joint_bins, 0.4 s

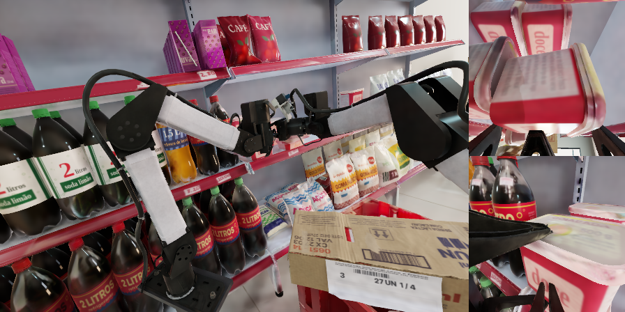R joints 38 139 122 15 -50 0, 436 202 686, 3 100 -1, 100 -4 -2, 3. L joints -29 86 50 34 -51 -90, 426 217 697, 93 38 -1, 2 -1 100, 91. Camera -210 -28 813, 83 48 -28, 45 -88 -19

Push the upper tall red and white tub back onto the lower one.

128 133 137 124 128 128 6 128 128 128 127 128 128 255
